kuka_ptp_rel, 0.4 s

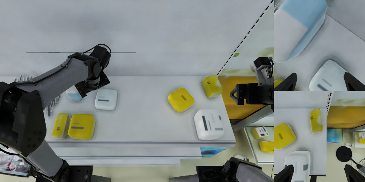R joints -17 64 65 -63 -8 -15, 259 -358 201, 47 2 -88, 1 -100 -1, 91. L joints -22 103 76 -53 -18 -56, 358 232 82, 25 25 -93, 59 -81 -6, 84. Camera -17 31 715, 49 0 -87, 0 -100 0

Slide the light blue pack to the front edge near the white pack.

R: GRIP(92.0)
L: PTP_REL {A1 -0.47, A2 2.23, A3 0.91, A4 0.25, A5 -1.49, A6 -3.40}
L: GRIP(83.7)
